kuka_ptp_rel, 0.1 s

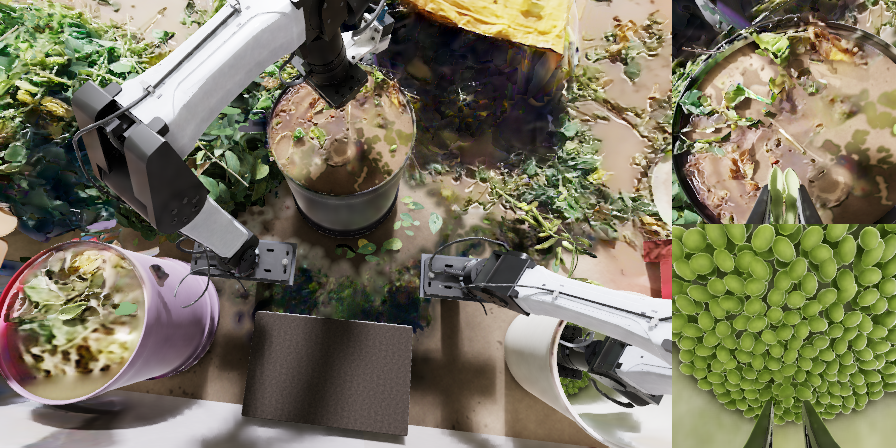R joints -121 123 35 -2 0 -27, -117 -424 50, 0 2 -100, -100 6 0, 22. L joints -33 92 87 -76 1 10, 263 54 381, 12 -10 -99, -69 -73 0, 20. Camera -83 -1 923, 23 7 -97, 9 -99 -5

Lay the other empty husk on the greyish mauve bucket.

R: PTP_REL {A1 -0.01, A2 -2.12, A3 0.01, A4 -2.49, A5 0.00, A6 -0.01}
R: GRIP(22.8)
L: PTP_REL {A1 2.37, A2 -1.84, A3 -1.85, A4 0.43, A5 0.06, A6 -0.27}
L: GRIP(16.7)
